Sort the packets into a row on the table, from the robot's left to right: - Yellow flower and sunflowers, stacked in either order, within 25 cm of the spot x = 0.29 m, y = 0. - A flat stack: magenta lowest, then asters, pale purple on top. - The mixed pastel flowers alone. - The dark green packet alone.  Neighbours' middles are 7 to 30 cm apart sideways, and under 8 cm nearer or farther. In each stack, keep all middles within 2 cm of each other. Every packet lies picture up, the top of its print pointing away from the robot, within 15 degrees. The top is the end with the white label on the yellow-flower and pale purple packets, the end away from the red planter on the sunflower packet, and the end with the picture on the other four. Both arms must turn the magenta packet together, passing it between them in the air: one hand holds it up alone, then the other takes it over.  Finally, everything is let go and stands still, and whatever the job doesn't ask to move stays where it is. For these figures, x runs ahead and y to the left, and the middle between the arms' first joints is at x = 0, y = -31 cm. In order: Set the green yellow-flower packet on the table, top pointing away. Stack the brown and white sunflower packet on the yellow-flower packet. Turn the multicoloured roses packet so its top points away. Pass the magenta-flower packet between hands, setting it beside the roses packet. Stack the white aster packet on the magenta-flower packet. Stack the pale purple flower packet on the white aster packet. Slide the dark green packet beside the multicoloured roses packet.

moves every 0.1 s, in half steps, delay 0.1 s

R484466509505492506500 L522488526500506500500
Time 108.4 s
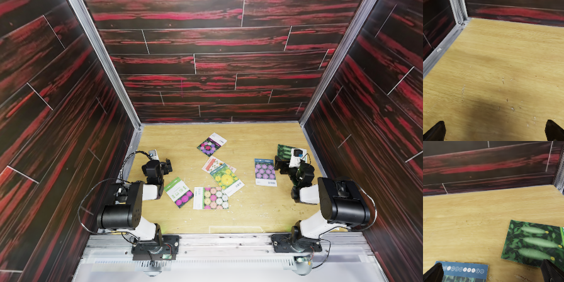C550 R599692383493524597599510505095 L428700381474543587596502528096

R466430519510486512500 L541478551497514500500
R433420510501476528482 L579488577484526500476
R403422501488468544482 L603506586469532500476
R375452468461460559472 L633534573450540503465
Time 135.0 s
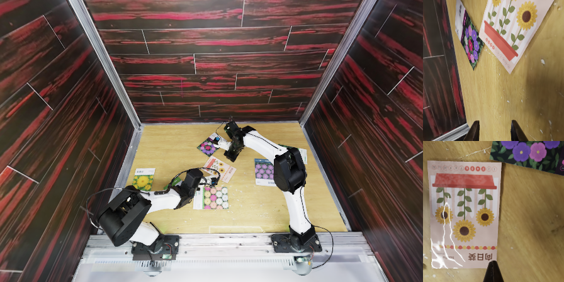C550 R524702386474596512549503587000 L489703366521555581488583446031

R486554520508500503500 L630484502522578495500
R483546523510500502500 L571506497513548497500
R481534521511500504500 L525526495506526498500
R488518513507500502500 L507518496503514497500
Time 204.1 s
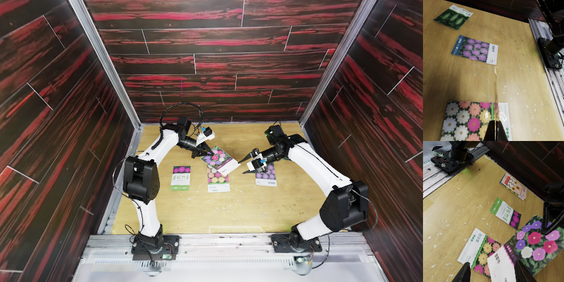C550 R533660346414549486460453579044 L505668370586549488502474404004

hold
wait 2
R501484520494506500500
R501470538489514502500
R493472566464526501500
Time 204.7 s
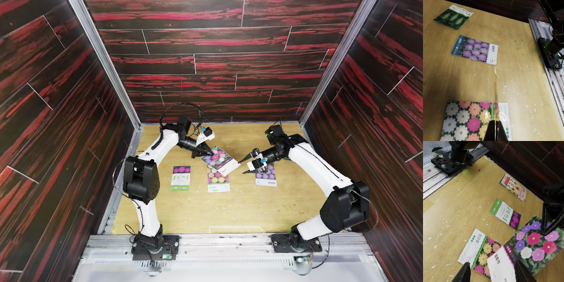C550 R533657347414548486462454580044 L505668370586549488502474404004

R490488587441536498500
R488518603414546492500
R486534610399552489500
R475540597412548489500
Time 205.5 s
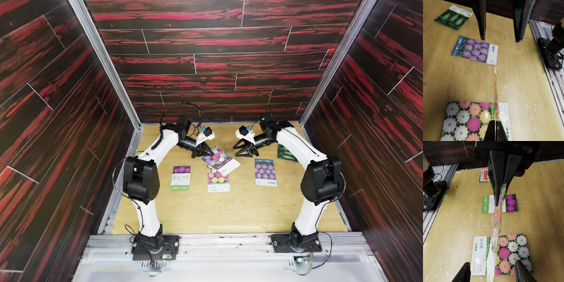C550 R526663369412545487494517598043 L505668370587549488502474403004

R450534506497508497491
R459532514502508496483
R467530520505506496487
R477524522506506498480
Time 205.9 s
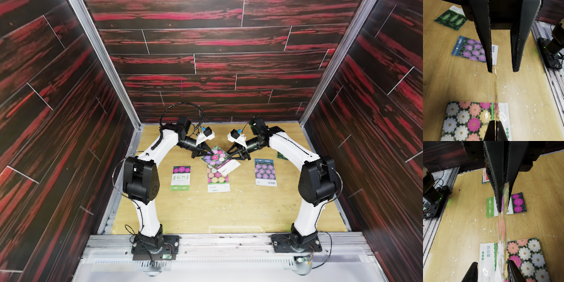C550 R519668367412545486496523597025 L505668370587549488502474403004

R487526522505504496485
R495534512499504493482
R498536501492502491489
R497536497491500492500 L501500507503500500509
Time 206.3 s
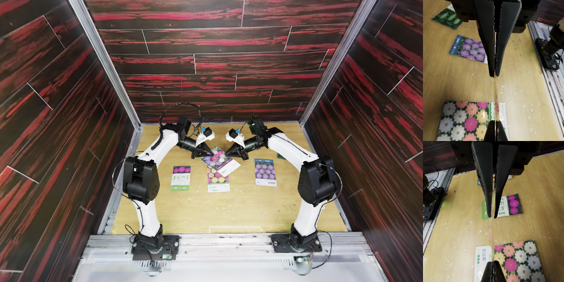C550 R519668369412546488499523597003 L505668369587549487501472404004

R497538497492500491500 L501500507
R499540496492498491500 L498488513507500499516
R500542497492498491499 L496474520511500498516
R499540498494498492499 L481466521510500499518
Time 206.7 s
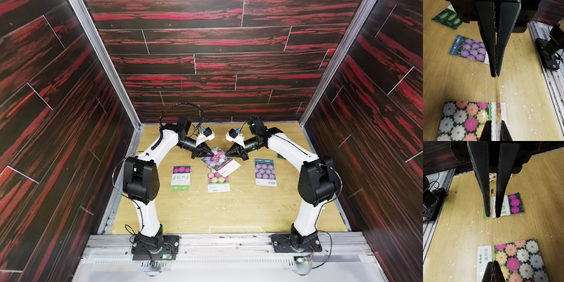C550 R519669368412546487499526597002 L505667369587548488501473404019

R497536503498498494499 L466464521507500499509
R497532505 L449452502508500501512
R497530505 L442442481510504499508
R497530505 L453454442513512500505
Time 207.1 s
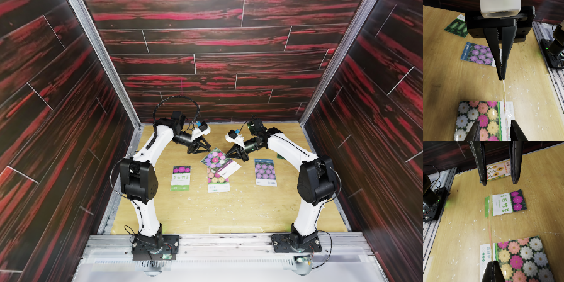C550 R519669368413546486499528596002 L499660372587549493502481402034

R497530505 L466458411520518499500
R497530505 L486466383539528496500
R497530505 L500474374551534496500
R497526505 L506484393550534494500
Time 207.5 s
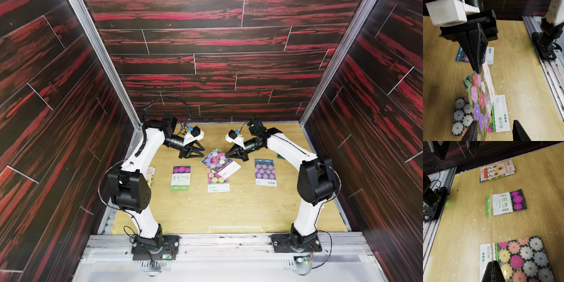C550 R519671368413547485499528596002 L494653357587549492492498400035

R497516505 L508492417547530494500
R500506506 L501502455529518497500
R500500506 L496510477514510498500
R500500506 L499520498498504501500
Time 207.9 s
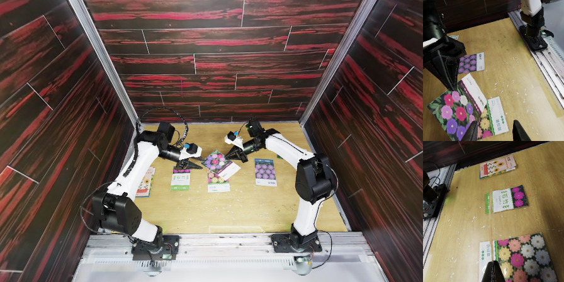C550 R519673368413548484499529596002 L494651345587548492481517403035

R500500506 L498534507486502502500
R500500506 L501530507484502503500
R500500506 L501526507486500502500
R500500506 L500520503489500502500
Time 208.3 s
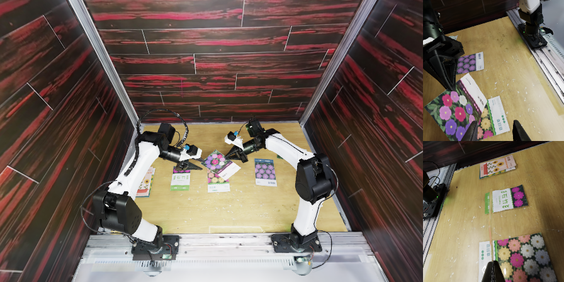C550 R519673368414548485499529596002 L494653346587549490480516403035

L498514501490500501500
L498514501490500501500
L498512501490500501500
L498514501490500501500
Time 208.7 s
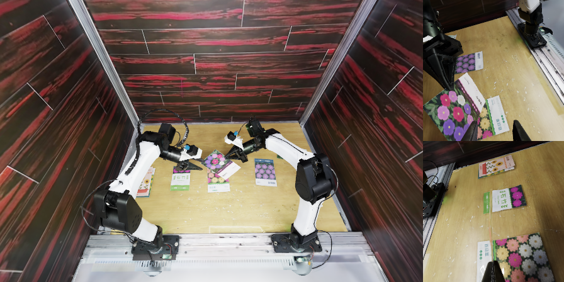C550 R519673368414548485499527596002 L494653346587549490480516403035

L498514501489500502500
L498512501489500502500
L500514503489500502500
L500512503490500501500
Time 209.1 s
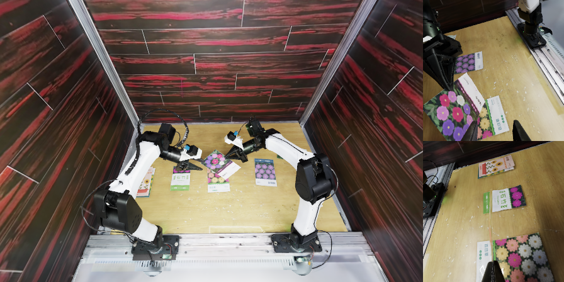C550 R519673368414548485499527596002 L494653346587549490480516403035

L500512503490498501500
L500512503490498501500
R494478505501506507499 L500512503490498501500
R489458509505510515499 L498512504490500501500
R483464517487522519499 L500512503490500501500
R479468518471532525499 L500512503490500501500
